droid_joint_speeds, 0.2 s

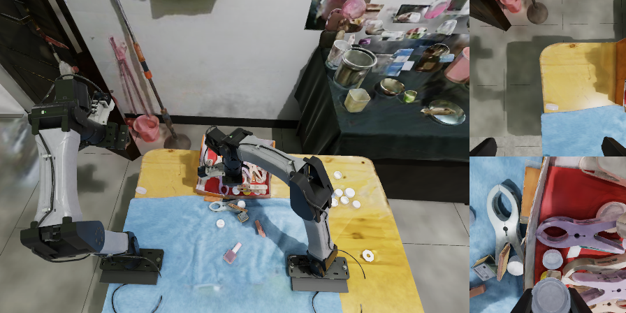R joints 49 116 100 -72 1 -46, 261 -7 108, 3 3 -100, 100 9 3, 31. L joints 12 77 99 -85 7 12, 275 351 312, 45 -2 -89, -2 -100 1, 92. Camera -174 -13 923, 55 0 -83, 3 -100 3

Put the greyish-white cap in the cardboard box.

[-0.10, 0.18, 0.10, 0.09, 0.00, 0.05, 0.73, 0.00, 0.00, 0.00, 0.00, 0.00, 0.00, 0.00]
